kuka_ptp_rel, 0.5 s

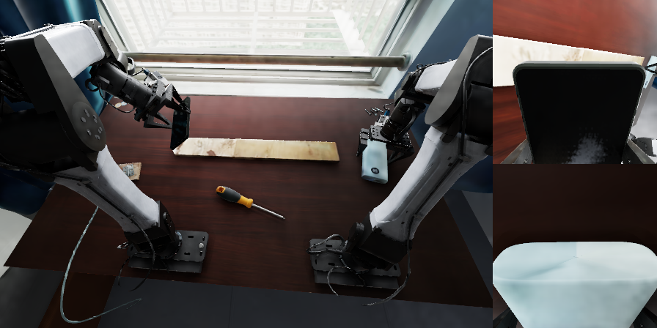R joints -23 121 82 -62 1 -8, 310 -366 16, -18 6 -98, -26 -97 -1, 94. L joints 21 98 81 -81 37 11, 299 233 179, 12 -60 -79, 16 -78 61, 73. Camera -86 2 568, 53 7 -84, 7 -100 -4

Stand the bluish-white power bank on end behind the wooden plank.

R: PTP_REL {A1 0.02, A2 -0.02, A3 -0.09, A4 0.11, A5 0.02, A6 0.10}
R: GRIP(34.9)
L: GRIP(32.5)
